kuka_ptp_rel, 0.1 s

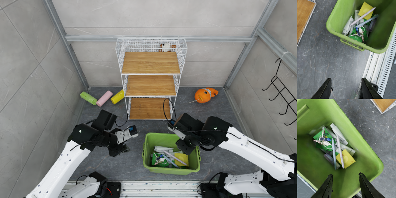R joints 57 75 80 -78 7 10, 157 -94 226, 25 18 -95, 72 -70 5, 43. L joints -27 55 64 -76 21 39, 147 166 227, 18 -49 -85, -94 -35 1, 47. Camera -129 59 883, 65 1 -76, 1 -100 0

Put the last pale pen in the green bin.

R: PTP_REL {A1 0.07, A2 0.03, A3 0.09, A4 -0.02, A5 0.02, A6 0.06}
R: GRIP(43.6)
L: GRIP(47.6)
